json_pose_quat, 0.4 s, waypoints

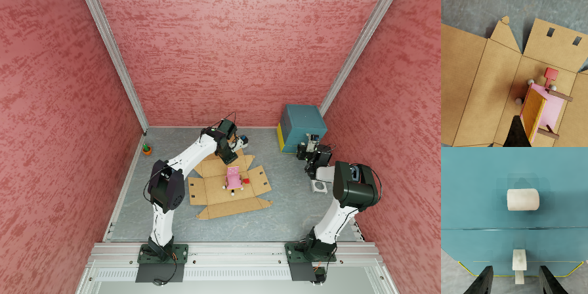R 497 -394 114, 95 -4 -32, -5 -100 -2, 46. L 371 16 169, 21 -38 -90, -88 -48 0, 0. Camera -130 85 869, 64 -2 -77, -1 -100 2
{"right": {"position": [0.497, -0.394, 0.114], "rotation": [0.008, 0.813, -0.025, 0.582], "gripper": 0.046}, "left": {"position": [0.371, 0.016, 0.169], "rotation": [0.111, 0.840, -0.496, 0.190], "gripper": 0.000}}

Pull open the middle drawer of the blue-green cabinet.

{"right": {"position": [0.513, -0.401, 0.116], "rotation": [0.019, 0.806, -0.029, 0.591], "gripper": 0.040}, "left": {"position": [0.371, 0.016, 0.168], "rotation": [0.111, 0.842, -0.494, 0.187]}}
